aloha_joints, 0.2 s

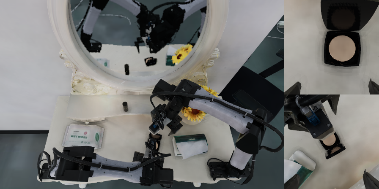R joints 55 108 102 -80 -22 -79, 161 -62 187, -27 28 -92, 71 71 1, 87. L joints -95 120 84 -50 -34 -81, 62 -7 50, 56 -10 -82, -21 -98 -2, 90. Camera -91 37 928, 49 -2 -87, -1 -100 1
[-1.655, 2.098, 1.469, -0.879, -0.591, -1.405, 0.99, 0.957, 1.887, 1.787, -1.399, -0.379, -1.380, 0.95]

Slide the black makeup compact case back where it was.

[-1.677, 2.060, 1.467, -0.889, -0.604, -1.422, 1.00, 0.957, 1.887, 1.787, -1.399, -0.379, -1.380, 0.95]
